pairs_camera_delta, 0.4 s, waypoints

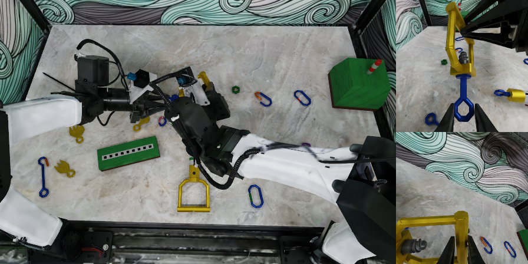R 25 -107 625, 10 -74 67, 89 -23 -39, 14. L -88 -82 674, 93 -1 36, 15 92 -36, 25. Camera 698, -2 -42 -91

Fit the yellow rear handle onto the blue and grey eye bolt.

R: position x=+1 y=-2 z=-1 rotation rx=+0.6 ry=+0.3 rz=+0.8 grip=-14 | L: position x=+0 y=-5 z=-1 rotation rx=+1.0 ry=+0.0 rz=-0.4 grip=-25
